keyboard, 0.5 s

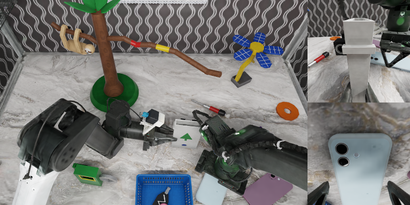R 191 690 207, 0 100 0, 87 0 -50, 92. L 67 656 329, 99 8 -12, -12 0 -99, 20. Camera 714, 1 82 57, 100 -1 0

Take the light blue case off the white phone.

R> f2 L> x20
